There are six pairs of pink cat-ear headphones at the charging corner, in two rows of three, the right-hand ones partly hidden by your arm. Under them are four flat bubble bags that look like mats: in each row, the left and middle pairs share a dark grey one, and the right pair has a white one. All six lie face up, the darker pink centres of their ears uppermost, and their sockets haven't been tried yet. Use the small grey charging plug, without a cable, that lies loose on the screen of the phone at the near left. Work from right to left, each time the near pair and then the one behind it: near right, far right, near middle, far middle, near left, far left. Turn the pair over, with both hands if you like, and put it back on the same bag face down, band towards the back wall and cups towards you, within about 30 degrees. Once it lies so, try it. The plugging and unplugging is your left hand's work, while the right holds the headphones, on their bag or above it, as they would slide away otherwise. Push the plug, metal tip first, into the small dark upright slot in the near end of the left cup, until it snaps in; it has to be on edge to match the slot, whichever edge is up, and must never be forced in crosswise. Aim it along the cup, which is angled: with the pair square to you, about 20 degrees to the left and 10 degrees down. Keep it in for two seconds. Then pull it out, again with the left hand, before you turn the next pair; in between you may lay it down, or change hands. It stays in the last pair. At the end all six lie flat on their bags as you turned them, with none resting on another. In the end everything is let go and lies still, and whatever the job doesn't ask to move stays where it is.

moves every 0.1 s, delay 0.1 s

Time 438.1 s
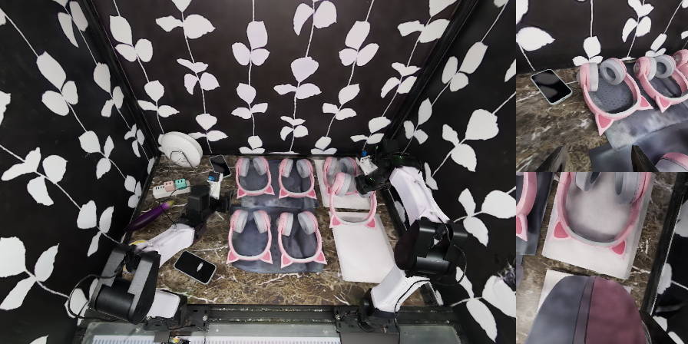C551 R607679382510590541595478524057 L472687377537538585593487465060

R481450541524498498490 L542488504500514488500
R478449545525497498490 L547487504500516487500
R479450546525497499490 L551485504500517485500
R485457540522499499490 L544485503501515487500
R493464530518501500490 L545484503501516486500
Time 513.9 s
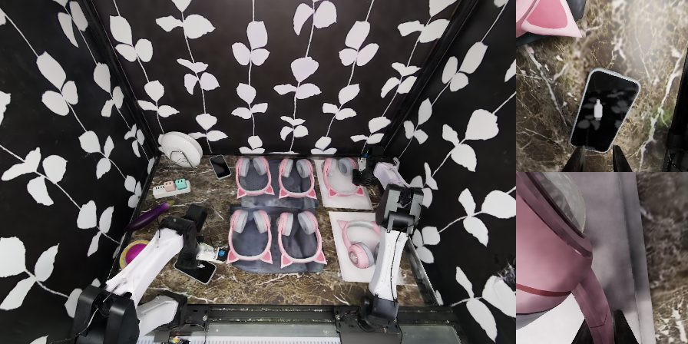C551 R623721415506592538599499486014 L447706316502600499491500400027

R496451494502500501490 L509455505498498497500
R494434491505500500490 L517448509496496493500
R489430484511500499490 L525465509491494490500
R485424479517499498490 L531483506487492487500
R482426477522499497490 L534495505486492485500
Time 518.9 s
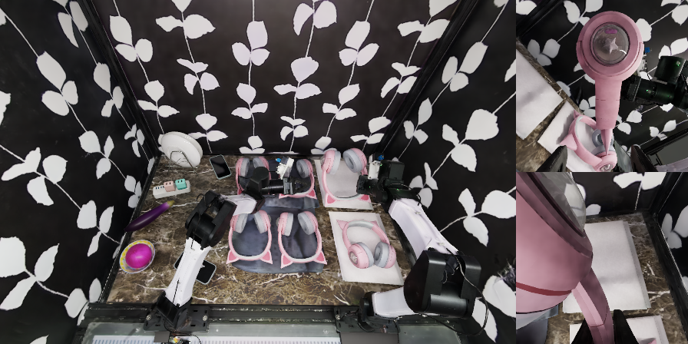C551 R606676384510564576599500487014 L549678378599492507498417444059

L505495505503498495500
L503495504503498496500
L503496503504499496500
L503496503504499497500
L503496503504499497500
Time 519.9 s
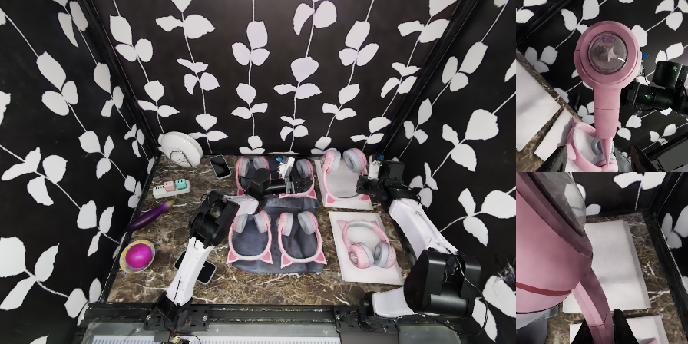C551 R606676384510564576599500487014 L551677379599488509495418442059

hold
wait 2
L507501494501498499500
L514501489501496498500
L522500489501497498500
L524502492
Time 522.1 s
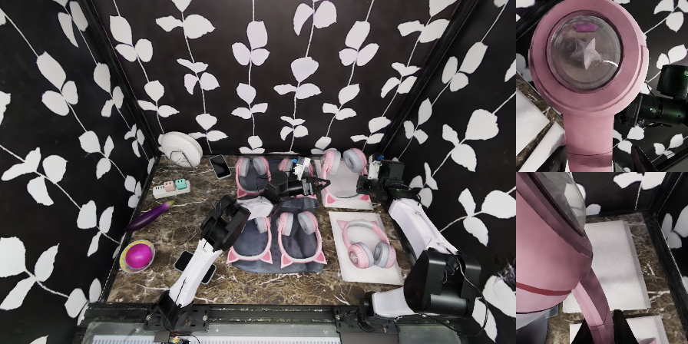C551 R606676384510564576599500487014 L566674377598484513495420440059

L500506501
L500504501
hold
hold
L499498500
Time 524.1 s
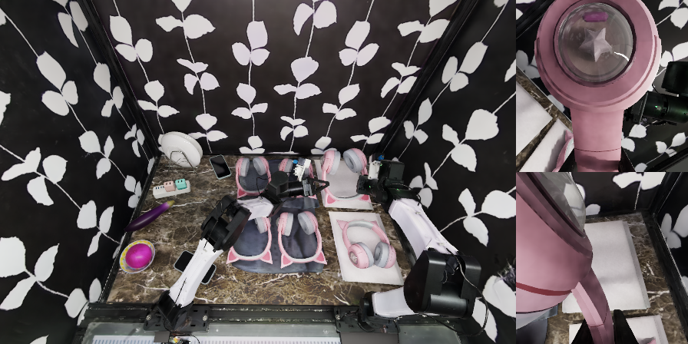C551 R606676384510564576599500487014 L566675377598486512496420441031

L500500500500499500469
L499500500500499500469
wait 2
R499500500500499500528
R499500500500499500528
R499500500500500500522
R501504499 L499496500
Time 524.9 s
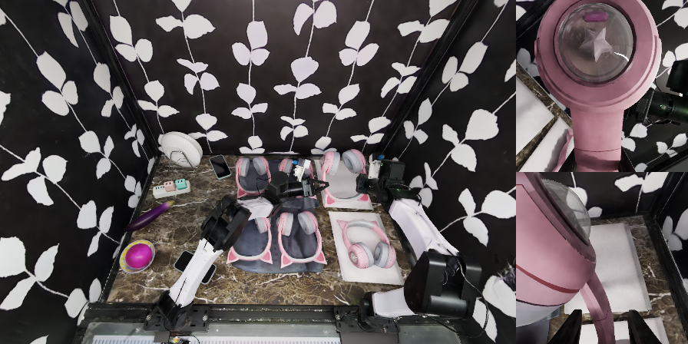C551 R605675384509563577599501487040 L566677377598487513497419442031

R502506499 L499492500
R502506499 L500492500502500498490
R501498488 L500492499502500498490
R499489478 L500492499502500498490
R498480467 L499492499502500498490
R497475461 L499493500
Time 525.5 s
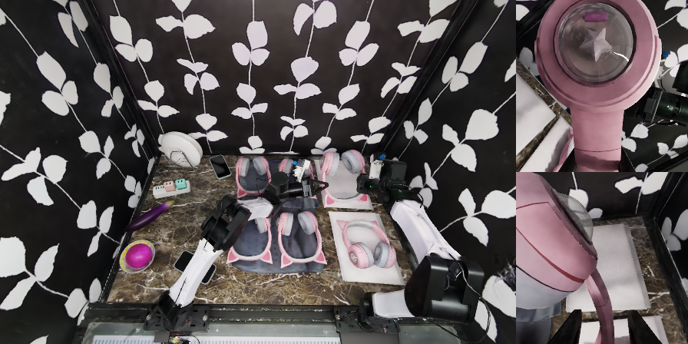C551 R605672382509562578599501488041 L566677377598488513498418442031

R498480462496500500500 L500493500
R498485461494500500500 L500495499
R497485461493500500500 L500496499
R498480462494500500500 L500496500
R497480458493500498500 L500497500512499501490
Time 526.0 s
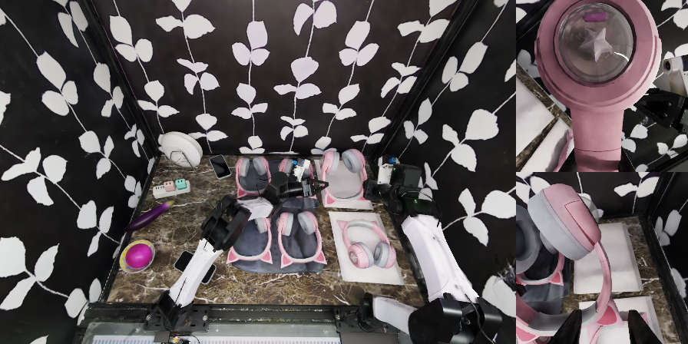C551 R603662368509562578599501488041 L566677377598486513497419441031

R495487454490499496500 L500497500523497502490
R496497462489499496500 L500497500524497502490
R495505464487499494538 L500497500541495504490
R494510466485498493538 L500498500557492506490
R496509473487498494520 L500498500571490508490
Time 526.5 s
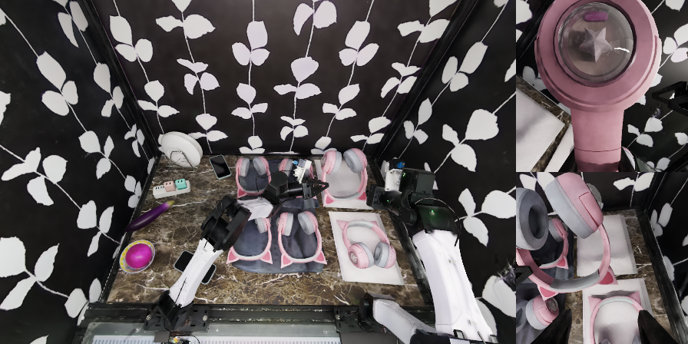C551 R600656356510566574599499488068 L566677377598486513501438422031

R501504482491499495500 L501498500578489509490
R504502489495500496500 L500499500581489510490
R503501493497500496500 L501500500583488510490
R502500495497500497500 L500500500583488510490
R502500496498499497500 L501500500583488510490
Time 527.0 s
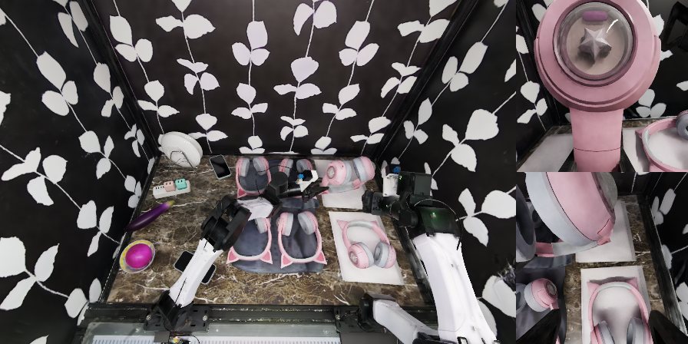C551 R600657351511571569599495489078 L566678378598485510514526404031

R502500497498499498500 L500501500582488511490
L501502500582488511490
R501505506 L501502501574489510490
R500511511 L501502501564491509490
R500515515 L501502501552492508490
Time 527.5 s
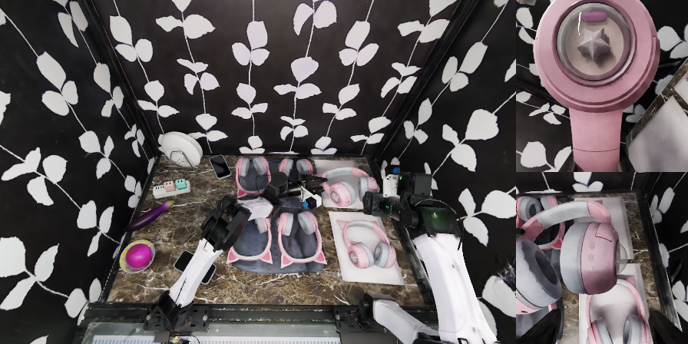C551 R600657350512573568599493491078 L566678381599486509516594471031

R500517517 L501503500541494507490
R500516516 L501503500531496505490
R500514515 L501503501522497504490
R500512513 L501502500517498504490
R499513513 L501503500514498504490
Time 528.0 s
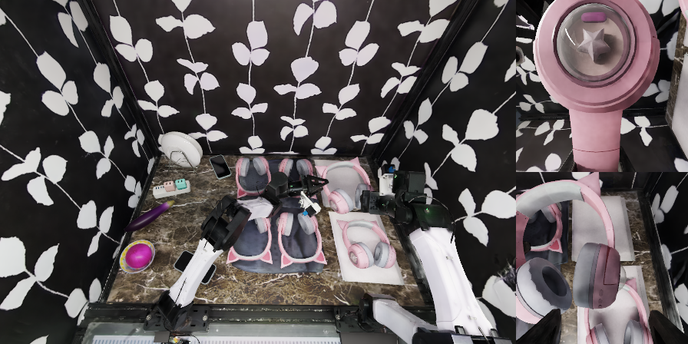C551 R600661354512573567599492491078 L565677382599487509511597520031

R499513512 L501503500513498504490
R499514512 L501503500512499503490
R499511510 L501503501507499503490
R499509508 L501503501503500502490
R499508506 L501503500
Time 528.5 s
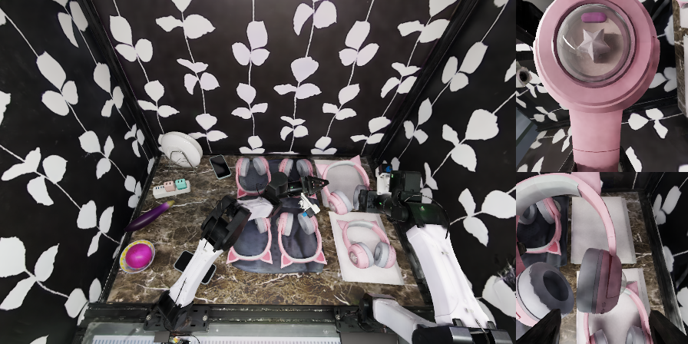C551 R600663356512573568599492491078 L565677382599487509508592538031

R499508505 L501503500498501502490
R500508504 L502503500497501502490
R500508504 L502503500496501502490
R499507504 L501504500496501502490
R499504503 L501503500497501502490
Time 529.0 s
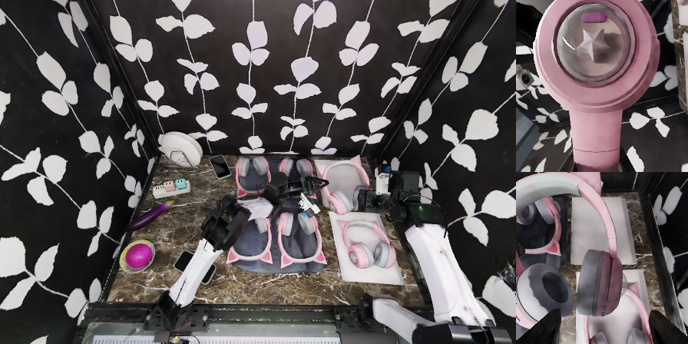C551 R600665357512573568599492491078 L565677382599488509508592539031

R499501502 L501502500497501501490
hold
hold
hold
hold
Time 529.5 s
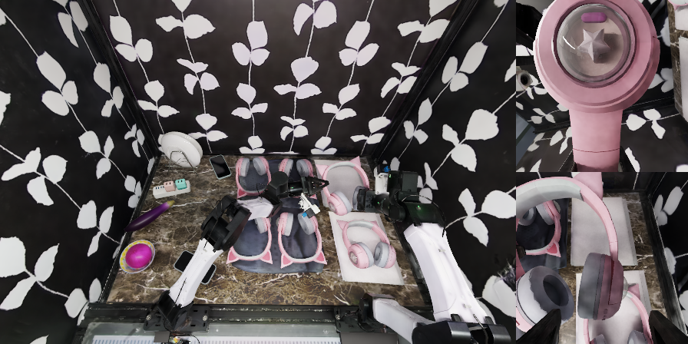C551 R600665358512572568599492491078 L566678382599489509507593537031

hold
hold
R499509499500502501500
R499517500500504502500
R501525508500505502500
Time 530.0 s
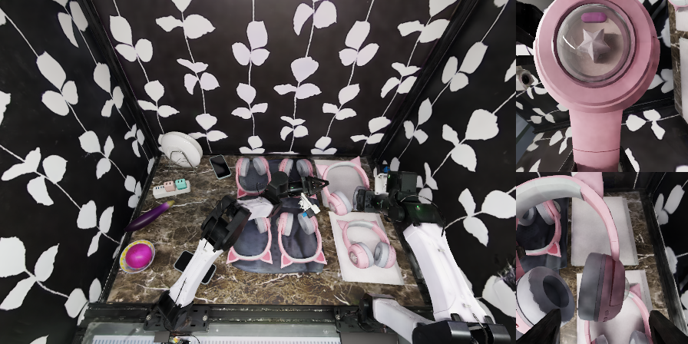C551 R600667357512573567599493490078 L566678382599489509507593536031

R504522515501505501500
R505513517503504500500
R507511519503502500500
R508508517504501500500
R509508517503501499500
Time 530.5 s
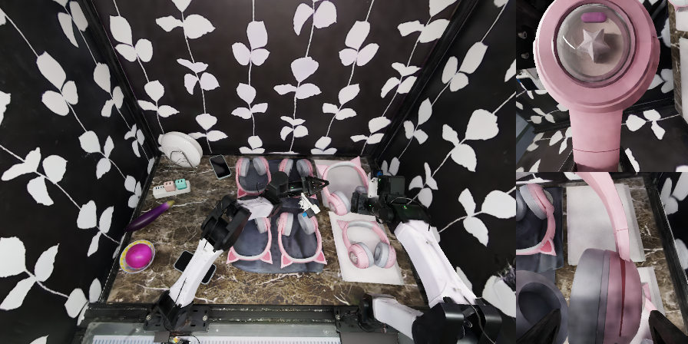C551 R600677361512575565599495487078 L566678382599489509507593536031

R509509514
R506504510
R506503508
R505503507
R506506508
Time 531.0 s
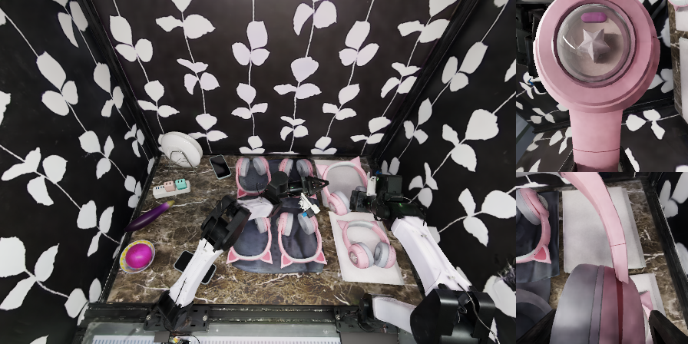C551 R602680365514573567599495485078 L566678382599489509507593536031

R505507508
R505508508
R504507506
R503506504500498499488
R502504502500498499488
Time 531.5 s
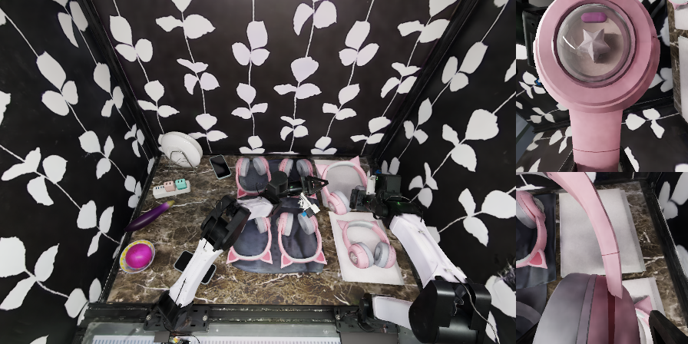C551 R603681368514573567599495484076 L565678382599489509507593536031

R502502501500498499493
R502501501
R503501501
R503501500
R502501500
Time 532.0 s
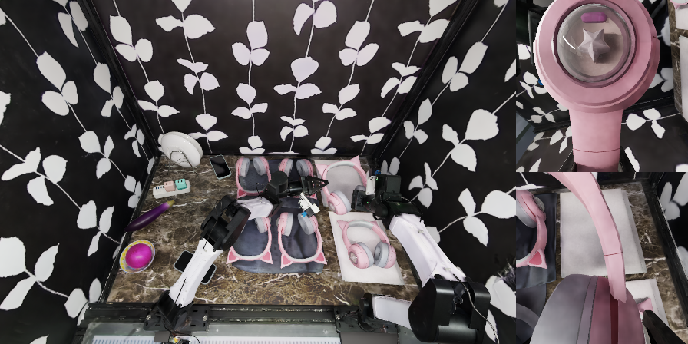C551 R603682368514573567599495486067 L565677382599489509507593536031

hold
hold
hold
hold
R500500500499500501460
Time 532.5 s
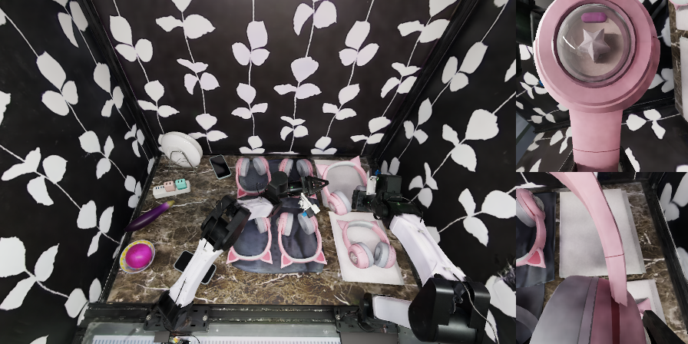C551 R603682368513573567599494486067 L566677382599489509507593536031

R500500500499500501460
R500500500499501500460
R500500500499500500460
R500500500500500500460
R499500500500500500460
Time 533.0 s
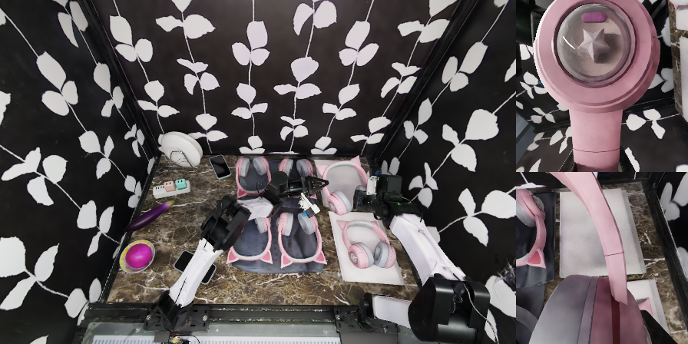C551 R603682368513573567599495486058 L566677382599489509507593536031

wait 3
L500500500500500500532
L500500500500500500532
L500500500500500500528
R500494501 L500508500498500503500
R500493502 L500510500498500503500
